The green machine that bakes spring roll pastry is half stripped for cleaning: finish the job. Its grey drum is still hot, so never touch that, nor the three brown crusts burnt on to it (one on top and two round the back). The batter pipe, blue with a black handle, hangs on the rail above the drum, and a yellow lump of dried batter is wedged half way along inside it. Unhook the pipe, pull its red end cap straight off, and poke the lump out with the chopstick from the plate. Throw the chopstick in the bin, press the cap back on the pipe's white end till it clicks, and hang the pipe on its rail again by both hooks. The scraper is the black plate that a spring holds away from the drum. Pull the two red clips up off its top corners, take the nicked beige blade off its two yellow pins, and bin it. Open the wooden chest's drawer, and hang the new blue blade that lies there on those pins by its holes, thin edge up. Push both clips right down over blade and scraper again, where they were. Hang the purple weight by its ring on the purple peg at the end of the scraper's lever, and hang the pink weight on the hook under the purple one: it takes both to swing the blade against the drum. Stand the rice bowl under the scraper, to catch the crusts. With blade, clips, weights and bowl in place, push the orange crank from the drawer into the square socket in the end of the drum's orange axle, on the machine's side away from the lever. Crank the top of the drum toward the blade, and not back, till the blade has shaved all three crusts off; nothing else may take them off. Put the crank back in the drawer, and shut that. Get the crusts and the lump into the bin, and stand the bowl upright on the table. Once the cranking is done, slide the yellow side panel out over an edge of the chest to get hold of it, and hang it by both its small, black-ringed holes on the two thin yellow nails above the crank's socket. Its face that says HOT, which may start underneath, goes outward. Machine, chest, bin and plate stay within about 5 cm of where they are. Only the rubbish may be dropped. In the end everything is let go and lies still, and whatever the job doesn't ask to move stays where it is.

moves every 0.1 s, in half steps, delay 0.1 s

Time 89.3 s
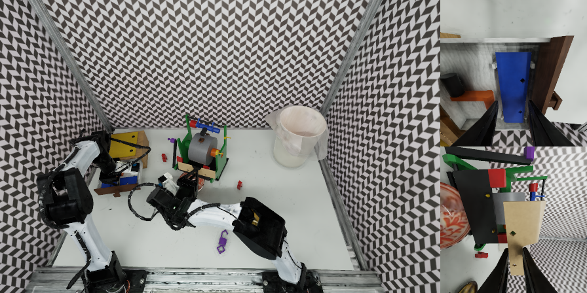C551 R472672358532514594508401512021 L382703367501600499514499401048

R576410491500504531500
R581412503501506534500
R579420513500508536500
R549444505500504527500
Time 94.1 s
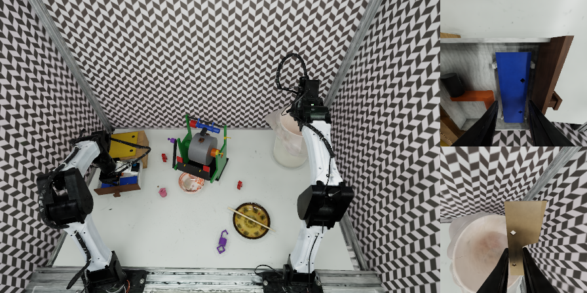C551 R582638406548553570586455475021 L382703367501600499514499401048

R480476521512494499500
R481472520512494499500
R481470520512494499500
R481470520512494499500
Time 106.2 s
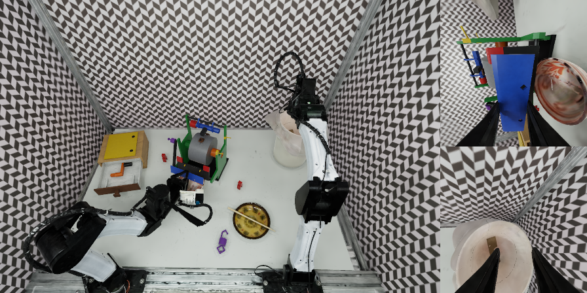C551 R580638411546551573587456476050 L460687364539523589487597480042

L512456524514498480500
L514446525517498479500
L512448524517498479500
L509452522516498481500
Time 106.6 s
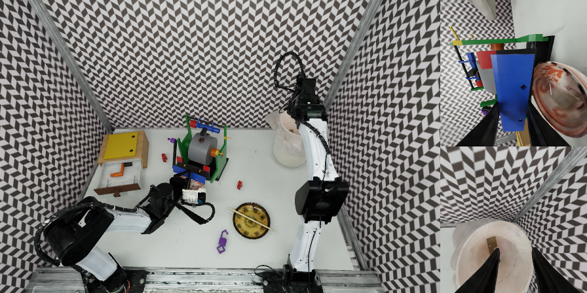C551 R580638411546551573587456476050 L462689366539524589487597480042

L508452524515498483500
L506452519515500483500
L506450514515500483500
L504454509513500482500
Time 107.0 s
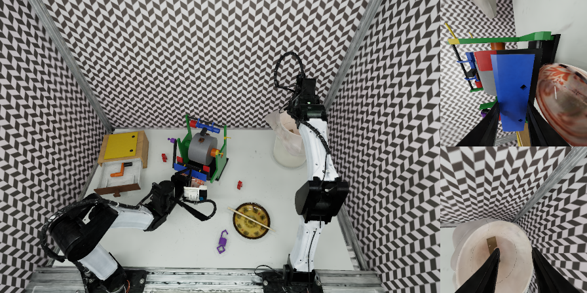C551 R580638411546551573587456476050 L463689369538523589488597480042

L505456507513500482500
L505456507513500482500
L504454506513500482500
L504456506513500484500
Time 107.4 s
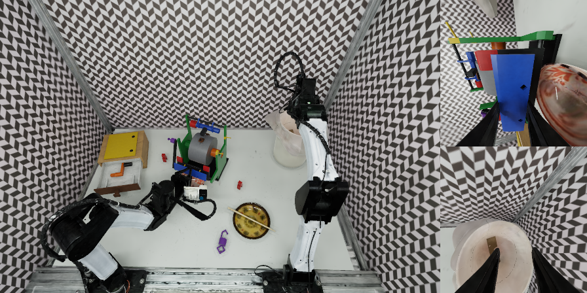C551 R580638411546551573587456476050 L463688369539522590489598481042

L503462504511500487500
L503470504509500491500
L502478501507500495500
L500486500
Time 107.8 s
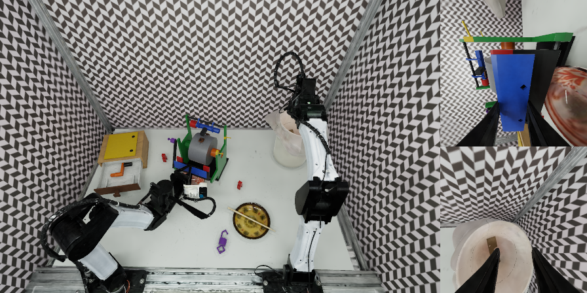C551 R580638411546551573587456476050 L463684370539516590494599485042

L500492500
hold
hold
hold
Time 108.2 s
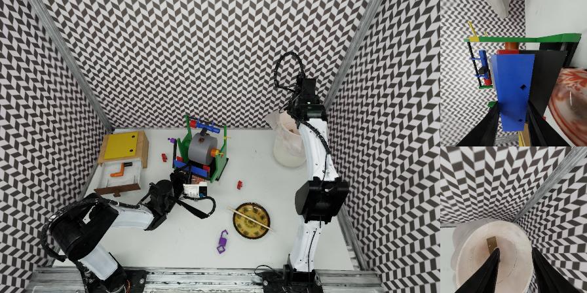C551 R580638411546551573587456476050 L463683370540514591495599486042

L504500502496500503500
L506502505495500506500
L507504508493500505500
L507510508493500505500
L504518509493500505500
L504520509493500505500
